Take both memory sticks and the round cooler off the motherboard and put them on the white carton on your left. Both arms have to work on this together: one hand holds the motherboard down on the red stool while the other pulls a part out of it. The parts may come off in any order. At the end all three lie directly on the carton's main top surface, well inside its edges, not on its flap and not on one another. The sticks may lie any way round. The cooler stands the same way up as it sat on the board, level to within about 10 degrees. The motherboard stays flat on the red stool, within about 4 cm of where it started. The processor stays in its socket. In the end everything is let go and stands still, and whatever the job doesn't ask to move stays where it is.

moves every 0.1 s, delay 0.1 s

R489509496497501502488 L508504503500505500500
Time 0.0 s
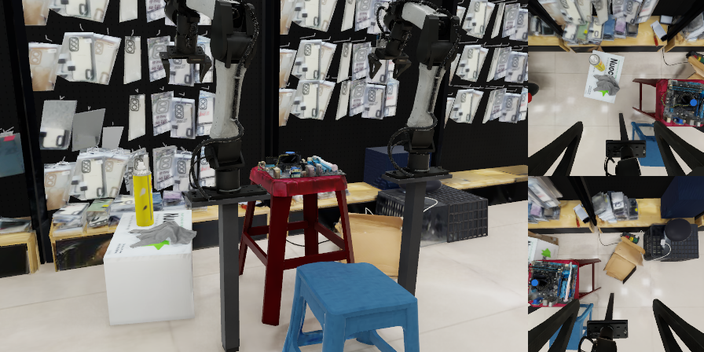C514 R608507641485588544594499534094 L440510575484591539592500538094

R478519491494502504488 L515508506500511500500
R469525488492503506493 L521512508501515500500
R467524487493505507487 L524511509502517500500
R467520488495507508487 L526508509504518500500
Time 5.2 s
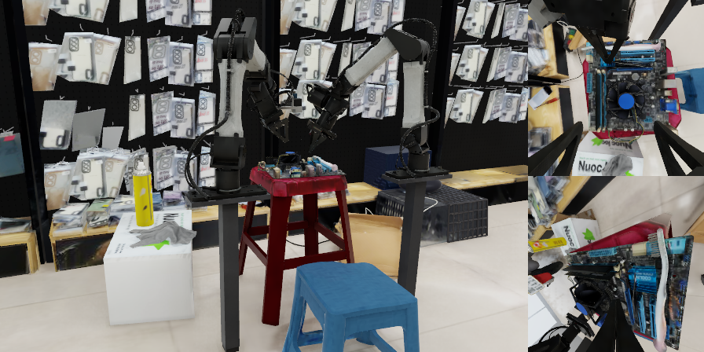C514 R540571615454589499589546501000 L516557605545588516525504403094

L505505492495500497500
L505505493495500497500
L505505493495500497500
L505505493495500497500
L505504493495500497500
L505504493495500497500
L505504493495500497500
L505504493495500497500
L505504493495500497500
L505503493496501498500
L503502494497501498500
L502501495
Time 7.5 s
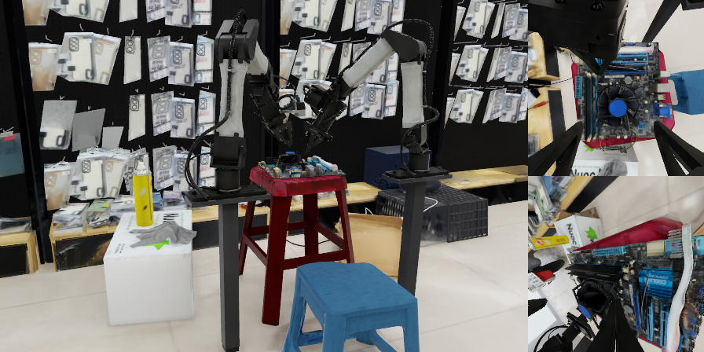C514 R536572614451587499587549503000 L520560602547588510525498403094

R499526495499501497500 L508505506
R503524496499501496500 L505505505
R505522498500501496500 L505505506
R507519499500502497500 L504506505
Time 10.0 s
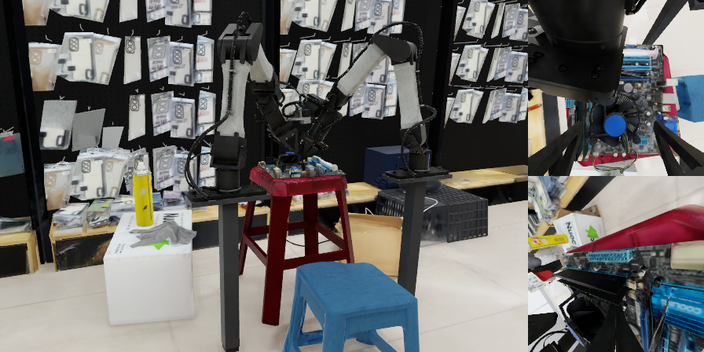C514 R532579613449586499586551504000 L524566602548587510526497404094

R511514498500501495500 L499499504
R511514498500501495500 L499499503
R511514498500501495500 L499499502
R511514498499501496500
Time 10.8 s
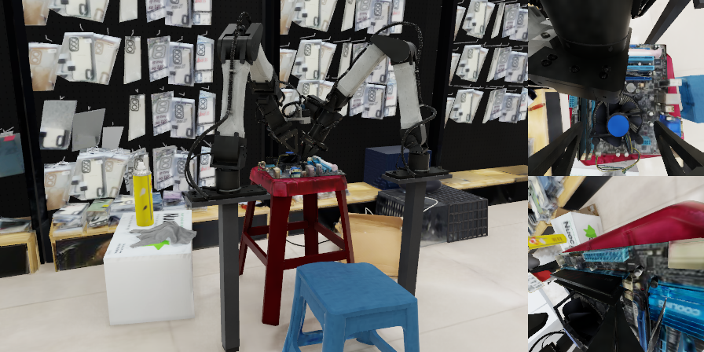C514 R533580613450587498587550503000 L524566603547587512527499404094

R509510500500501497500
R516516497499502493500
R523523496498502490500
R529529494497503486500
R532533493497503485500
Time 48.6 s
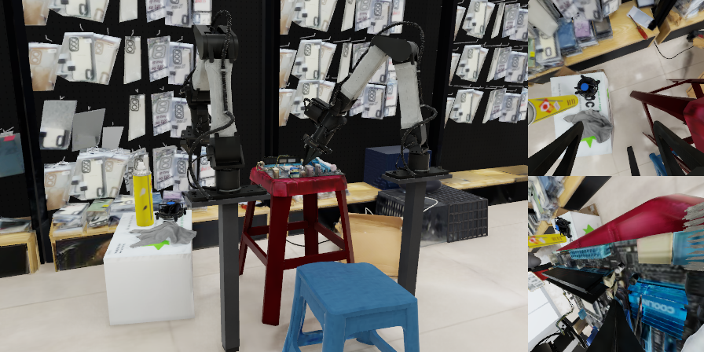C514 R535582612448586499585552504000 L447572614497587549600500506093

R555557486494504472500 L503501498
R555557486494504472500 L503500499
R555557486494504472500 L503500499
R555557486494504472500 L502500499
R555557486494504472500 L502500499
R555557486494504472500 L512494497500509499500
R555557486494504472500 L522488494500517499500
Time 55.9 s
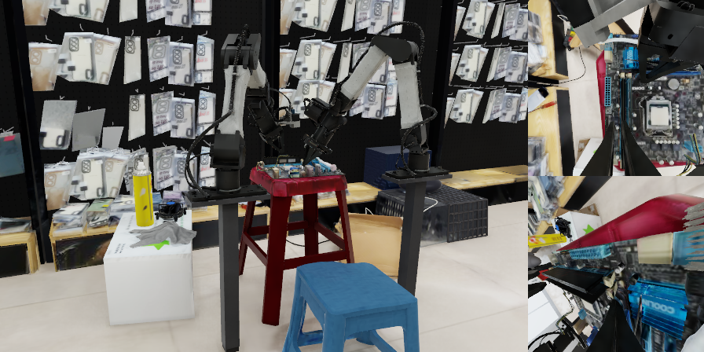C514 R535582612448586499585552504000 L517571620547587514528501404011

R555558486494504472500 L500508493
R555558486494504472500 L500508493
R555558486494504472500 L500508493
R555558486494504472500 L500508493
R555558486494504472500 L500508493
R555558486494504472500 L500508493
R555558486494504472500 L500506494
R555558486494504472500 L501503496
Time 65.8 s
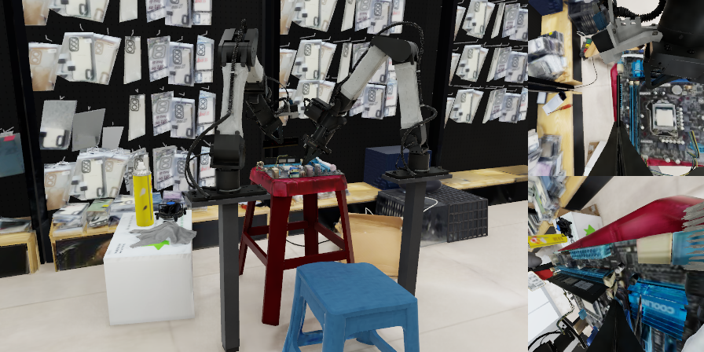C514 R535582612448585499585552504000 L517563624550583526529512405002

R557560485493504471500 L501516497497501500498
R556560485493504471500 L501516497496500500498
R557560485493504471500 L501516497496500500498
R557560485493504471500 L487512493495497500498
R557560485493504471500 L473507489493493500498
R557560485493504471500 L461503485491490500498
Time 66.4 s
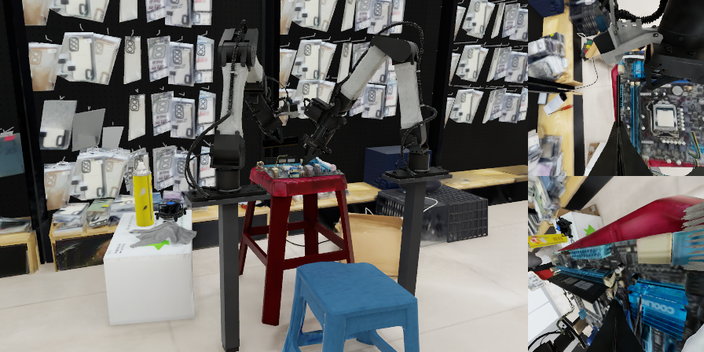C514 R535582612448585499585552504000 L516563625551582526530512405002

R557560485493504471500 L467501483492492500498
R557560485493504471500 L469497480492492499498
R557560485493504471500 L469499477492492498498
R557560485493504471500 L464502474490490497498
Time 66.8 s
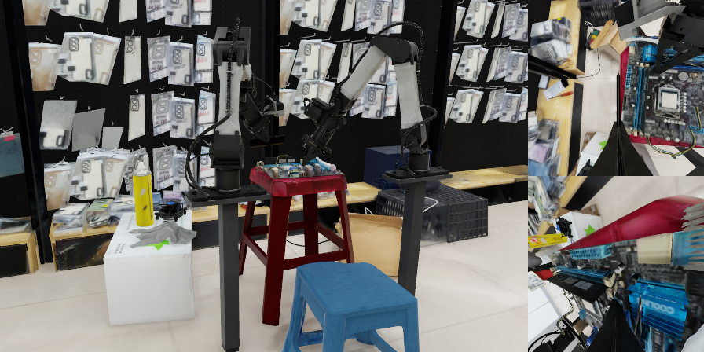C514 R535582612448585499585552504000 L503562624548583529540508409002

R557560485493504471500 L470504477491492497498
R556560485493504471500 L471503477491492497498
R557560485493504471500 L471503475491493497498
R557559485493504471500 L466502473490492496498
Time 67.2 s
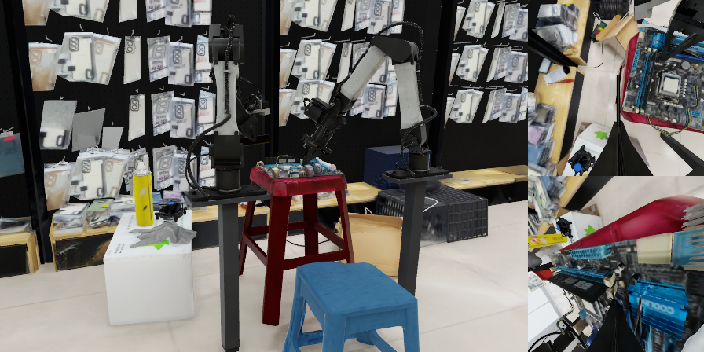C514 R535582612448585499585552504000 L491561621546583531550504414002

R556559485493504471500 L472503476491493497498
R556559485493504471500 L473505475491493497498
R556559485493504471500 L474507473491494496498
R557559485493504471500 L470508470490492496498
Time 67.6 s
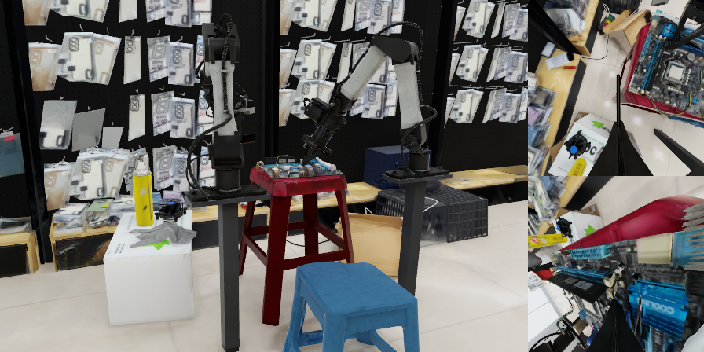C514 R535582612448585499585552504000 L479561618544584532560499420002

R557559485493504471500 L475507473491494496498
R556559485493504471500 L477509472492494496498
R556559485493504471500 L478511471492494495498
R557559485493504471500 L473513468491492494498
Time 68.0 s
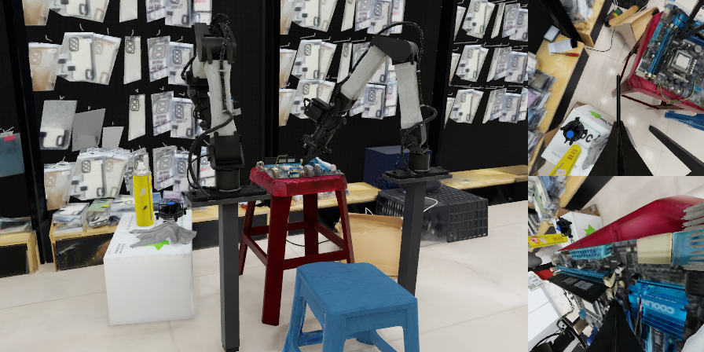C514 R535582612448585499585552504000 L467562613543584533568494426002

R557559485493504471500 L478511472492493494498
R556559485493504471500 L481514472493493493498
R556559485493504471500 L483518470493494492498
R557559485493504471500 L480522467492492491498
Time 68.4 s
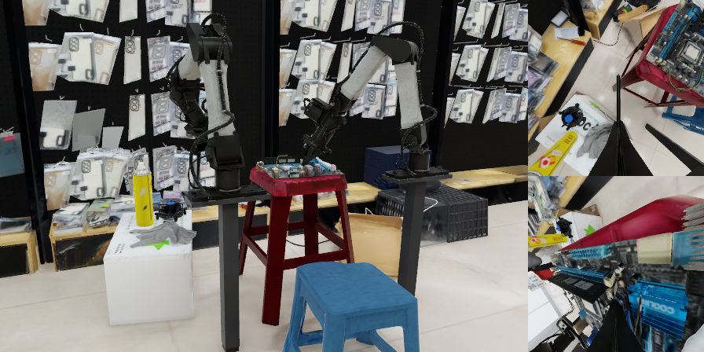C514 R535582612448585499585552504000 L456564608541584535575490435002

R557559485493504471500 L484519472493494492498
R557559485493504471500 L486523472492494491498
R557559485493504471500 L488528471492494490498
R557559485493504471500 L485534467491493488498
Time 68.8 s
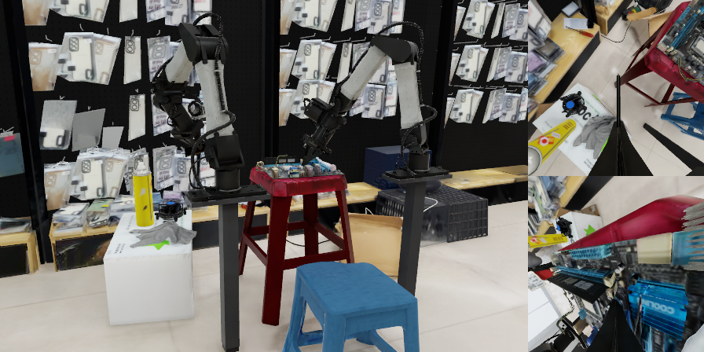C514 R535582612448585499585552504000 L446566603539583539581488443002

R557559485493504471500 L489532470491494489498
R557559485493504471500 L489531472492494490498
R556558485493504471500 L490531472493494489498
R556558485493504471500 L485534470493492488498
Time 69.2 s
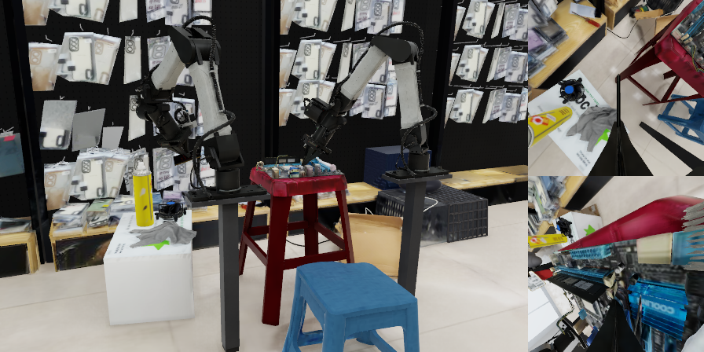C514 R535582612448585499585552504000 L437572596539583540586482452002

R557559485493504471500 L490531473493494489498
R556558485493504471500 L490530474493494490498
R557559485493504471500 L489529476494494490498
R557558485493504471500 L484531474494492489498
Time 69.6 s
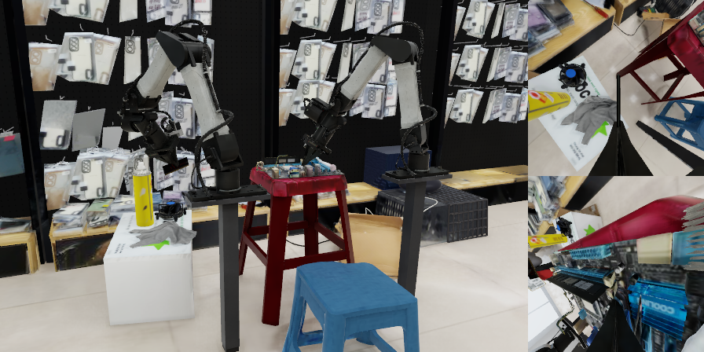C514 R535582612448585499585552504000 L428578589540582541589476462002

R557558485493504471500 L487527478495493490498
R556559485493504471500 L484524481496493491498
R557559485493504471500 L482524484496493491498
R556559485493504471500 L478529482496491490498
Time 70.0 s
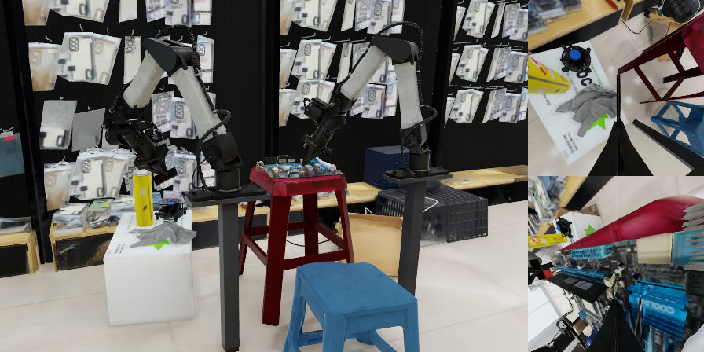C514 R535582612448585499585552504000 L420585583540581543591470472002

R557559485493504471500 L486526482496492490498
R556558485493504471500 L488527483497493489498
R557559485493504471500 L486527486498493489498
R556559485493504471500 L481532486498491488498
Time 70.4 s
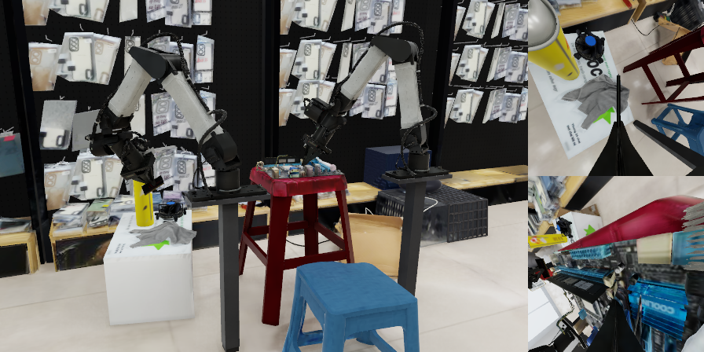C514 R535582612448585499585552504000 L411591578538581545593467482002

R556558485493504471500 L490528485498493488498
R556559485493504471500 L492529486498492487498
R557559485493504471500 L491529490499492487498
R557559485493504471500 L486534491499490486498
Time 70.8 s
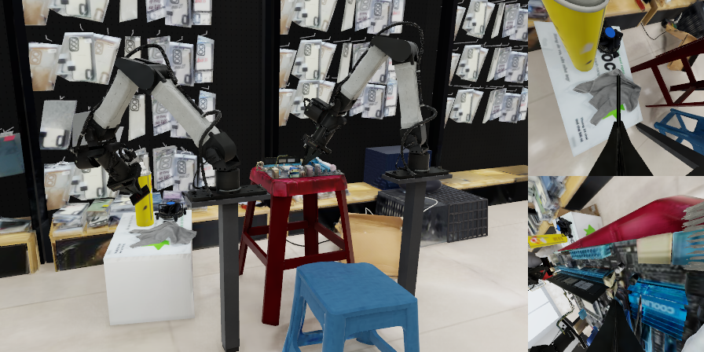C514 R535582612448585499585552504000 L401599575536579549593464490002

R556559485493504471500 L495530490498491485498
R556559485493504471500 L496531489498490484498
R557559485493504471500 L495532491498489483498
R556559485493504471500 L491535491499488483498
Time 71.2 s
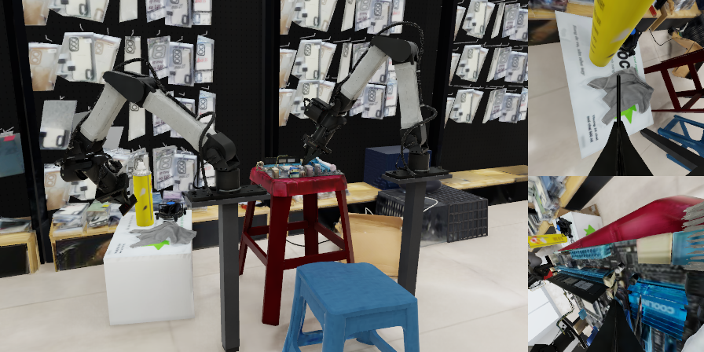C514 R535582612448585499585552504000 L391606573534578553592462498002

R557559485493504471500 L499531491498490483498
R557559485493504471500 L509531491498492483498
R556559485493504471500 L514529495498494484498
R556559485493504471500 L516529497499496485498
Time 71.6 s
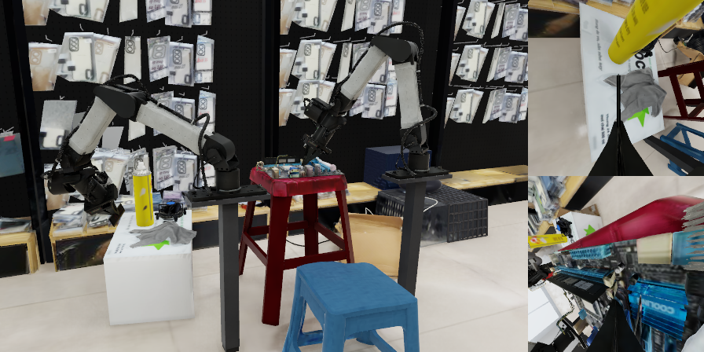C514 R535582612448585499585552504000 L383614571531576557591458506002

R557559485493504471500 L518527496498496485498
R557559485493504471500 L519525495498497486498
R557559485493504471500 L520523495498498487498
R556559485493504471500 L521522496498498488498
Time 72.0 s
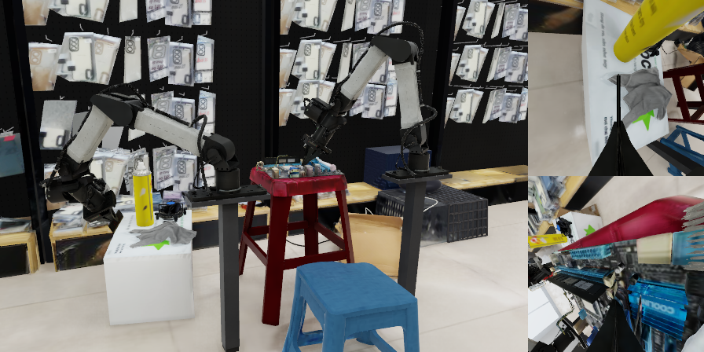C514 R535582612448585499585552504000 L382619571532575558590456508002

R556559485493504471500 L522522496498498488498
R556559485493504471500 L522522496499498488498
R557559485493504471500 L521523496499499489498
R557559485493504471500 L519523497499499489498
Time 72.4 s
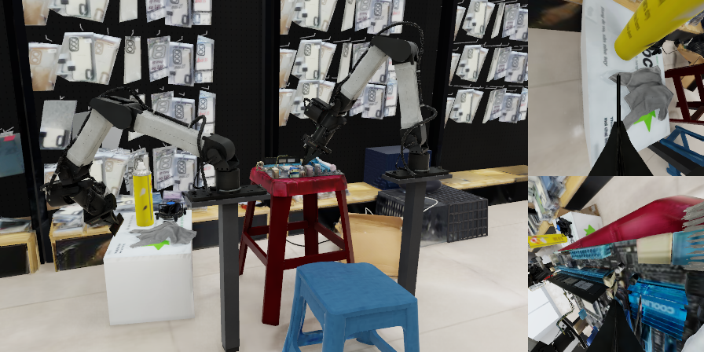C514 R535582612448585499585552504000 L383622570533575557589455508002

R556559485493504471500 L518519497499499490498
R557559485493504471500 L518515497499499491498
R557559485493504471500 L519513497499499491498
R556559485493504471500 L519513497499499490498
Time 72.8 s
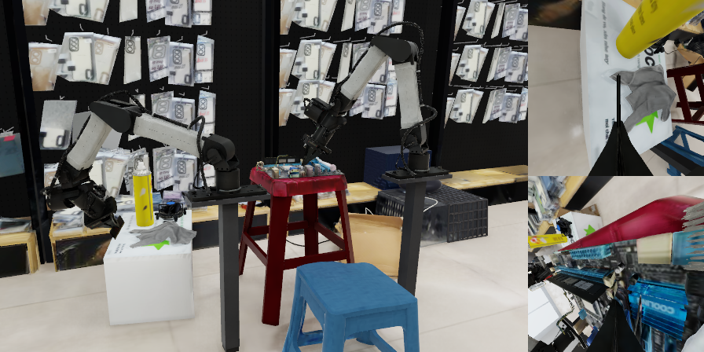C514 R535582612448585499585552504000 L383624570533575557588454508002

R556559485493504471500 L519513497499499490498
R557559485493504471500 L519513496499499490498
R556559485493504471500 L519513496499499490498
R556559485493504471500 L519513496499499490498
R557559485493504471500 L519513497499499490498
R557559485493504471500 L520513497499499490498
R557559485493504471500 L519511496498499491498
R557559485493504471500 L517508497499499492498
R556559485493504471500 L517508497499499492498
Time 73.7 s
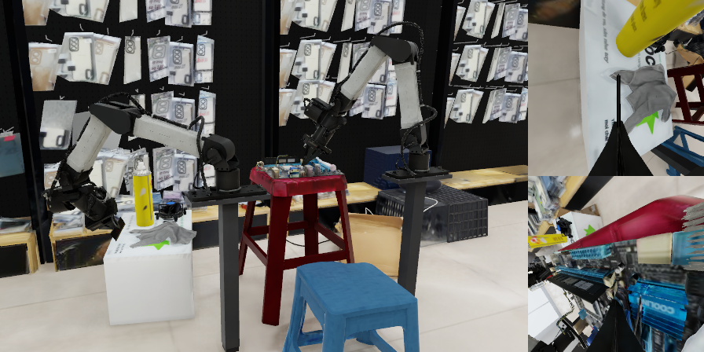C514 R535582612448585499585552504000 L383625570534574558588453509002

R556559485493504471500 L517508497499499492498
R557559485493504471500 L517508497498499492498
R557559485493504471500 L517508497498499492498
R557559485493504471500 L517508496498499492498
R556559485493504471500 L517508496499499492498
R557559485493504471500 L516508497499499492498
R556559485493504471500 L516508497498499492498
R556559485493504471500 L517508497498499492498
R557559485493504471500 L517508497498499492498
R557559485493504471500 L517508497498499492499
R556559485493504471500 L517508497499500492498
R557559485493504471500 L517508497499500492498
R557559485493504471500 L518514496499499492498
R556559485493504471500 L519520496498499492498
R557559485493504471500 L519524496498499492498
R557559485493504471500 L518521496499499493498
R556559485493504471500 L516520497499499494498
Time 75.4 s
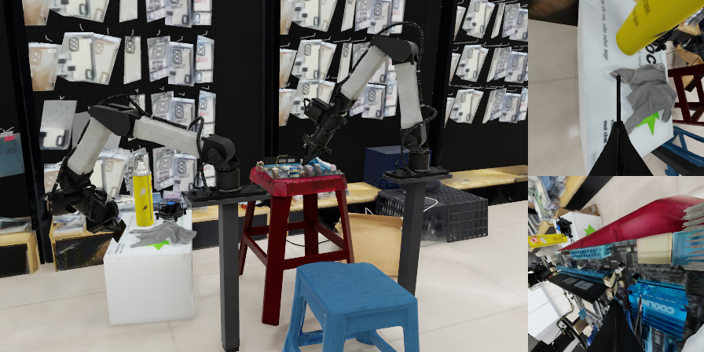C514 R535582612448585499585552504000 L385628570535574558587451509002

R557559485493504471500 L513517497499499495498
R557559485493504471500 L514519497499499494498
R557559485493504471500 L515519497499499493498
R557559485493504471500 L515519497499499494498
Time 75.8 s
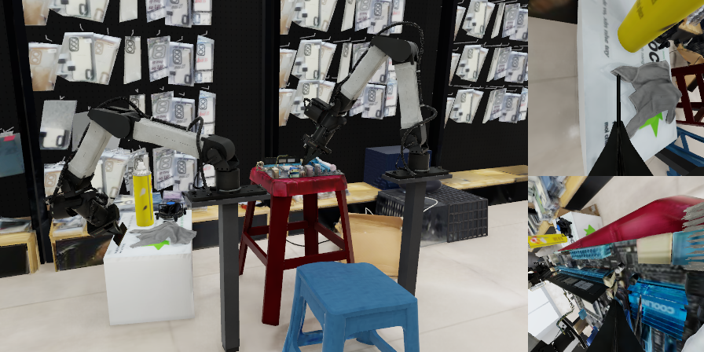C514 R535582612448585499585552504000 L385630570535574558587451509002

R557559485493504471500 L512517497499499495498
R557559485493504471500 L510514498499499495498
R557559485493504471500 L511513498499499495498
R557559485493504471500 L512512498499499494498
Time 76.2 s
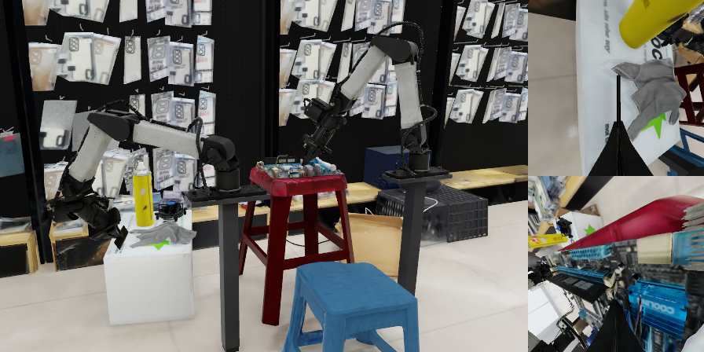C514 R535582612448585499585552504000 L385633570536574558587451509002

R557559485493504471500 L512510497499499494498
R556559485493504471500 L512510497499499494498
R557559485493504471500 L513509497499499494498
R557559485493504471500 L513509497499499494498
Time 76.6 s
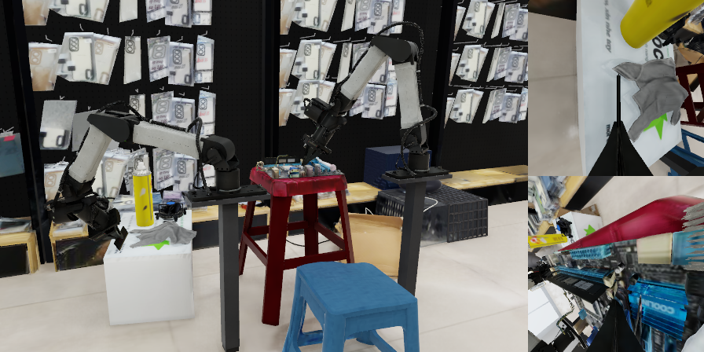C514 R535582612448585499585552504000 L385633570535574558587451509002

R557559485493504471500 L513509497499499494498
R557559485493504471500 L513509498499499494498
R557559485493504471500 L513509498499499494498
R557559485493504471500 L513509498499499494498
R557559485493504471500 L513509498499499494498
R556559485493504471500 L513509497499499494498
R557559485493504471500 L512508498499499495498
R557559485493504471500 L509505498499499496498
R557559485493504471500 L507503499499499497498
R557559485493504471500 L507502499500499497498
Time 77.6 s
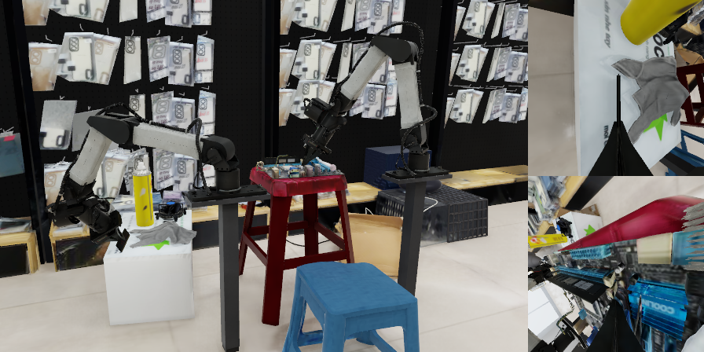C514 R535582612448585499585552504000 L387635570537573558586449510002

R556559485493504471500 L507502499500500497498
R557559485493504471500 L507502498500500497498
R557559485493504471500 L507503498
R557559485493504471500 L507503498499500497498
R557559485493504471500 L507503498499500497498
R556559485493504471500 L507503498
R556559485493504471500 L507503498
R557559485493504471500 L507503498
R556559485493504471500 L507502498
R557559485493504471500 L506502498
R557559485493504471500 L506501499
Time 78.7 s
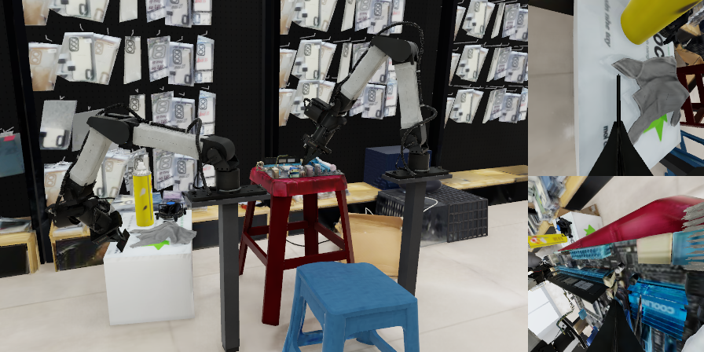C514 R535582612448585499585552504000 L387635570537573558585449510002

R557559485493504471500 L505501499
R557559485493504471500 L505501499500500498514
R557559485493504471500 L504500498500500498508
R556559485493504471500 L503500498500500498508
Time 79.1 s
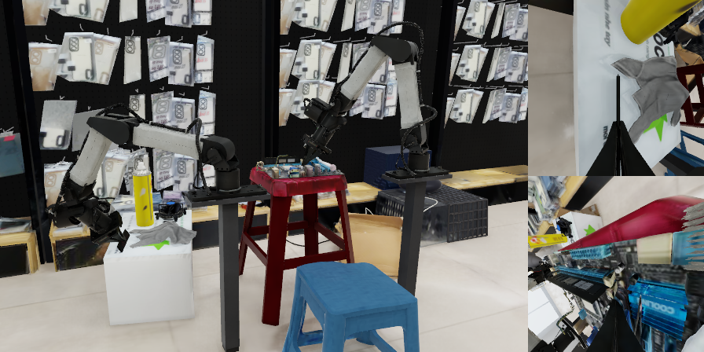C514 R535582612448585499585552504000 L387635570537573558585449510008

R557559485493504471500 L502500498
R556559485493504471500 L500500498499500498505
R557559485493504471500 L498500498
R557559485493504471500 L492497499500500499508
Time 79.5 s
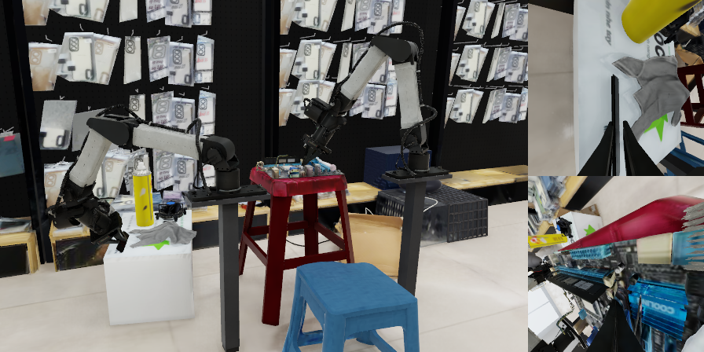C514 R535582612448585499585552504000 L387636569537573558585448511014

R557559485493504471500 L488495498500500500506
R557559485493504471500 L484484498500500501506
R557559485493504471500 L484474498500501501500
R557559485493504471500 L498462500499505502500
